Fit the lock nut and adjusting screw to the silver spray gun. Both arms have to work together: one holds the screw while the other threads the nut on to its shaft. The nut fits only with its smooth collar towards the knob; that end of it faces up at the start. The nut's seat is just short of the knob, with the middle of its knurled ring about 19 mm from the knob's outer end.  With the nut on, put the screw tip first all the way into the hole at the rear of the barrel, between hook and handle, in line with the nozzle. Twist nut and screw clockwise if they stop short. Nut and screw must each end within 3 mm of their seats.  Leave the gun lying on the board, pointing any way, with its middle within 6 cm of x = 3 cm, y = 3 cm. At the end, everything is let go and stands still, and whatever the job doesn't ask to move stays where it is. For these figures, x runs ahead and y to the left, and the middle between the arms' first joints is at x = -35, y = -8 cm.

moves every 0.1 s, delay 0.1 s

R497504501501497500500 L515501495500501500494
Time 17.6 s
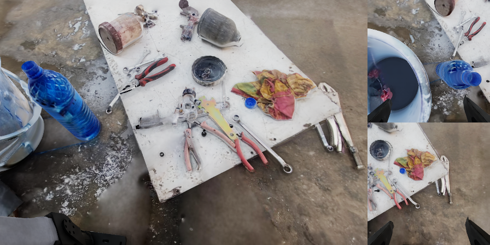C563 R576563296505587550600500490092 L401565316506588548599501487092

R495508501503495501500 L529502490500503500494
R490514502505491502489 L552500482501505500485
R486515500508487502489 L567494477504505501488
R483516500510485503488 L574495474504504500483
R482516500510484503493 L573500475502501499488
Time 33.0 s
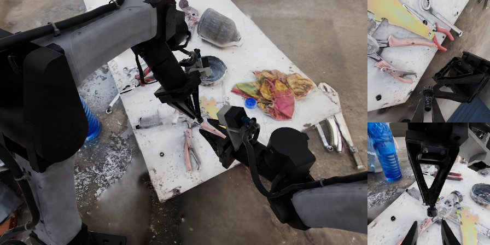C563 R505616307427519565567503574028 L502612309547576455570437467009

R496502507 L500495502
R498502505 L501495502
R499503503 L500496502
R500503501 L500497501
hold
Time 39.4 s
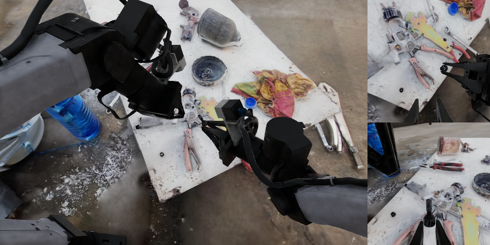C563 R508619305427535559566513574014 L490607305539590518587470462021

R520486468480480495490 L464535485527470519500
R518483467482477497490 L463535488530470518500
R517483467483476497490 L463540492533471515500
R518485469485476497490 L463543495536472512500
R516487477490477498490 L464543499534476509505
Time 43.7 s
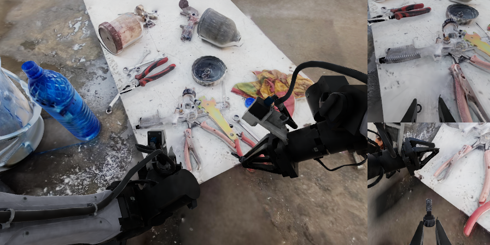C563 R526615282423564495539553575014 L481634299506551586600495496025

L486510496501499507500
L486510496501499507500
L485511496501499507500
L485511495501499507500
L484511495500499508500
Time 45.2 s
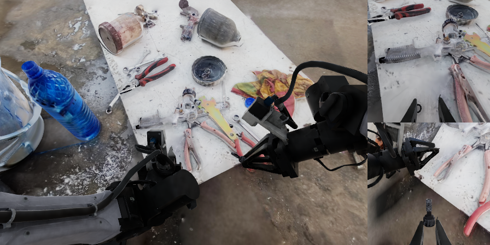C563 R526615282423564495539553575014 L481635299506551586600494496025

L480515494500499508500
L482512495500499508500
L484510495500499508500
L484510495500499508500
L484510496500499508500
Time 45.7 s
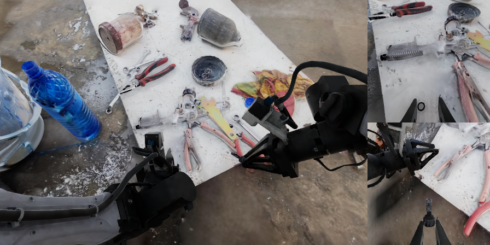C563 R526615282423564495539553575014 L480636298506551586600495496025

L485510496501499507500
L485510496501499507500
L484510496500499508500
L484511495500499508500
L484510495500499508500
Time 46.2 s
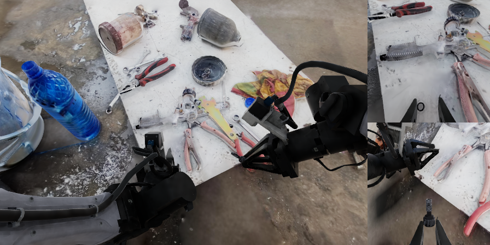C563 R526615282423564495539553575014 L480636298506551586600494496025

L484510495500499508500
L484510495500499508500
L484510496500499508500
L485510496501499508500
L485510496500499508500
L484510496500499508500
L485509496501499507500
L485509496501499507500
L485509496500499507500
L484510496500499508500
L484510496500499508500
L483511495500499508500
L482512495500499508500
L480513494500499508500
L480513494500499507500
L481512495501499507500
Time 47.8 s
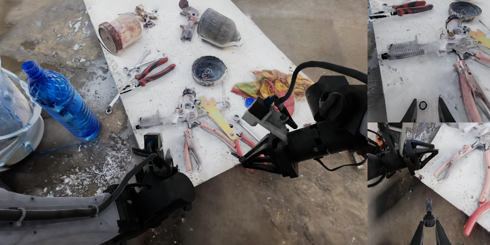C563 R526615282423564495539553575014 L479637298506551586600495496025

L483511495501499507500
L483511495500499508500
L483511496500499508500
L483510496500499508500
L484510496500499508500
L484510495500499508500
L484510495500499508500
L484510496500499508500
L484510496500499508500
L484510496500499508500
L484510495500499508500
L484510495500499508500
L484510496500499508500
L484510496500499508500
L484510496500499508500
L484510495500499508500
L484512495500499508500
L484513496500499508500
L483515496500499508500
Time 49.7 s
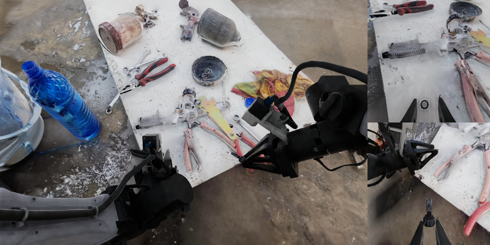C563 R526615282423564495539553575014 L478638298506551586600494496025

L483516496500499508500
L482517496500499509500
L482517496500499509500
L481515496500499509500
L481513495500499509500
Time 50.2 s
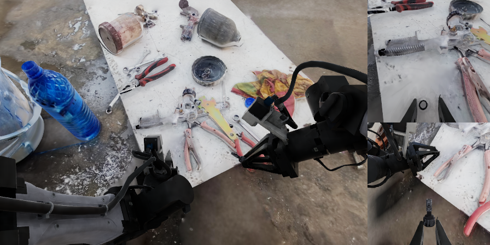C563 R526615282423564495539553575014 L479640298507550586600493496025

L480513495499499509500
L480513495499499509500
L481513495499499509500
L481513495499499509500
L481513495499499509500
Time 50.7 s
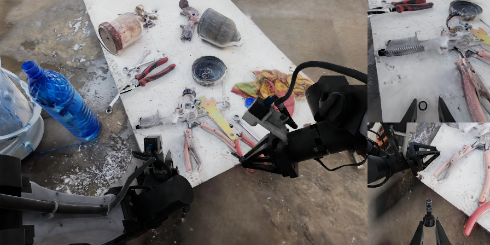C563 R526615282423564495539553575014 L479640298507550587600493496025

L481513495499499509500
L481513495499499509500
L481513494498499509500
L481513494498500509500
L481513494499500509500
L481513494498500509500
L481513494498499509500
L481513494498499509500
L482513495498499509500
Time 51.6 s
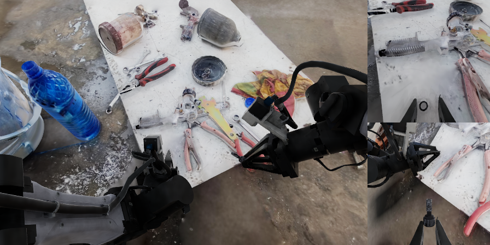C563 R526615282423564495539553575014 L479640298506549587600494496025

L482513495498500509500
L482513495498500509500
L482513494498499509500
L500500500500500500500
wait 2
L498501500
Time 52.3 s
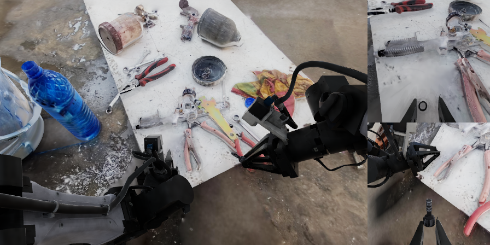C563 R526615282423564495539553575014 L479639298507550587600493495025

L497501500
L497501500
L497501500
L497501500
L497501500
L497501500
L497501500
L496502499500499503500
L495502499500499504500
L495503499500499505500
L494504499500499506500
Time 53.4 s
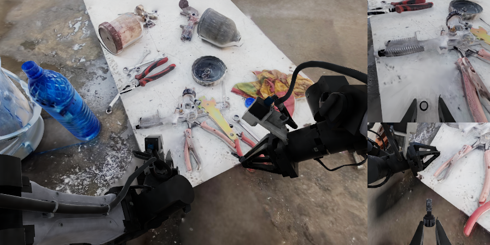C563 R526615282423564495539553575014 L479640298506550586600495496025

L494504499500499506500
L494505498500499507500
L495505498500499506500
L495505498500499505500
L495505498499499504500
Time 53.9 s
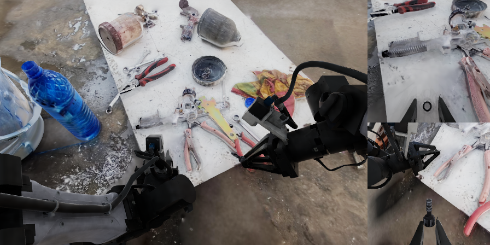C563 R526615282423564495539553575014 L478640298503550586600499497025

L495505498499499504500
L496505498499499503500
L496505498
L496505498
L497505498
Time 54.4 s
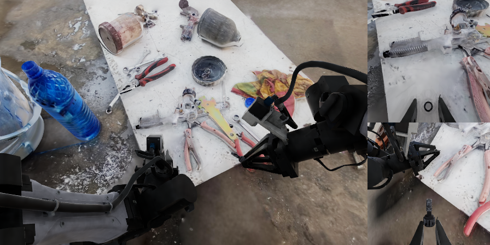C563 R526615282423564495539553575014 L478640298502550586600501498025

L497505498
L497505498
L497505498
L497505497
L497505497
L496505498
L497505498
L497505498
L497505498
L497505498
L497505498
L497506497
L498506495
L498507495
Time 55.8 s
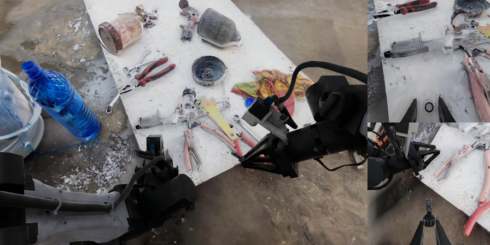C563 R526615282423564495539553575014 L477640299500550587600501499025

L498507495
L499507496
L499507496
L499507496
L499507496
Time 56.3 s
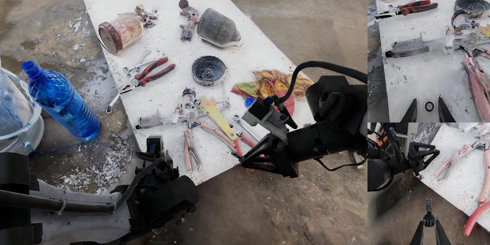C563 R526615282423564495539553575014 L477640298500549587600502499025

L499507496
L499507496
L499507496498502501500
L498506496
L498506496497502501500
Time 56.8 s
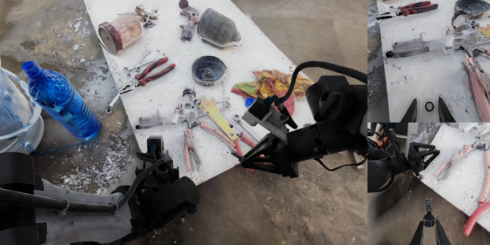C563 R526615282423564495539553575014 L477640298499548588600502500025

L498507496497502501500
L498506496497502501500
L498506496497502501500
L498506496497502501500
L498506496497502501500
L498506496497502501500
L498506496497502501495
L498506496497502501495
L499506496497502500490
L500506496497502500490
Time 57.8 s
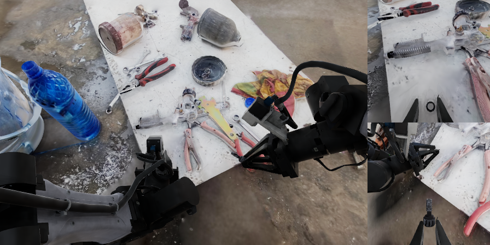C563 R526615282423564495539553575014 L476640298498547588600503500018

L501506496497502500491
L503506497496503499494
L503506497496503499494
L503506496496503499495
L504506496496503499495
